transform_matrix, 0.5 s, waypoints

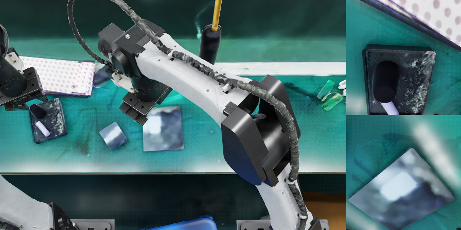R 293 57 92, -1 -2 -100, 81 -59 0, 85. L 312 350 86, 2 -4 -100, 41 -91 5, 49. Camera 3 -2 720, 40 1 -92, 0 -100 -1
right matrix: 0.590 0.808 -0.010 0.293 0.807 -0.590 -0.017 0.057 -0.020 0.001 -1.000 0.092; gripper: 0.085
left matrix: 0.913 0.408 0.023 0.312 0.409 -0.912 -0.043 0.350 0.003 0.048 -0.999 0.086; gripper: 0.049

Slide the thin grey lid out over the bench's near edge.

right matrix: 0.589 0.808 -0.015 0.292 0.808 -0.589 -0.018 0.057 -0.023 -0.001 -1.000 0.092; gripper: 0.084
left matrix: 0.872 0.489 -0.014 0.309 0.489 -0.872 -0.005 0.363 -0.015 -0.003 -1.000 0.092; gripper: 0.048
